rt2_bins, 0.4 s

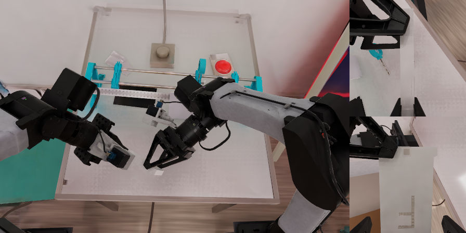R 168 -5 115, -56 74 -38, 21 -32 -92, 83. L 201 76 120, -8 -61 -79, -80 51 -31, 13. Camera 11 -17 701, 43 -6 -90, -3 -100 5

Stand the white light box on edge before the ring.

0 136 88 141 109 110 111 29 127 124 126 132 129 134 255
